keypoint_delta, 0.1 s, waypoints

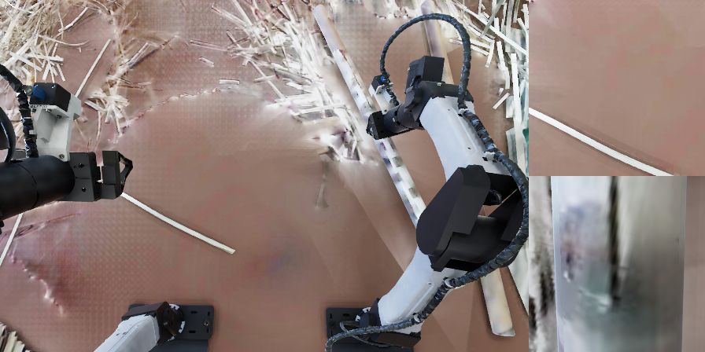R 277 668 335, -11 96 26, 96 3 29, 40. L -275 401 144, 2 87 49, 100 0 -4, 93. Camera 713, -3 96 29, 100 3 0

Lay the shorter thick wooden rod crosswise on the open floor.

R461480488507499501479496508 L500500500
